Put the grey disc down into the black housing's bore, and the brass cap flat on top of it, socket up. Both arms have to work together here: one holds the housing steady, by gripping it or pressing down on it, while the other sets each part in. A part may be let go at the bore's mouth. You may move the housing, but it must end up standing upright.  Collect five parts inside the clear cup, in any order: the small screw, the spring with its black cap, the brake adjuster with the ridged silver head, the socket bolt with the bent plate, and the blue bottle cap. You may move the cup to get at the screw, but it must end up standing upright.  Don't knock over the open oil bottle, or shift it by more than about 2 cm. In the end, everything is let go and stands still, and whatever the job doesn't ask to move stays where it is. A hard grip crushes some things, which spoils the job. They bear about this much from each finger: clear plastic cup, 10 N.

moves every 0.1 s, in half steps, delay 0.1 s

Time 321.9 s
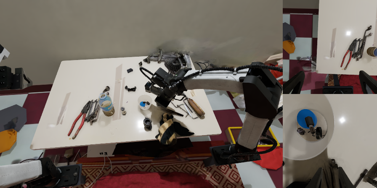C556 R527663346479597513554501584026 L393596328496589545599499511094

R515500505
R517500506
R518500504
R518500502
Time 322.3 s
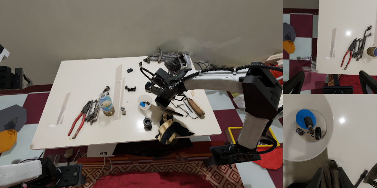C556 R527664346479597513554501584026 L393596328496589545599499511094

R516496503
R507490504
R501486504
R499488504
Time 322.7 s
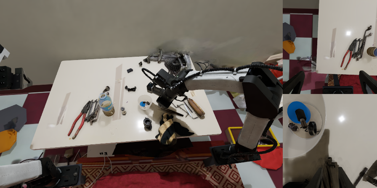C556 R530665346480597513556500583026 L393596328496589545599499511094

R500496500
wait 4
R498512502
R497520503
R497526505
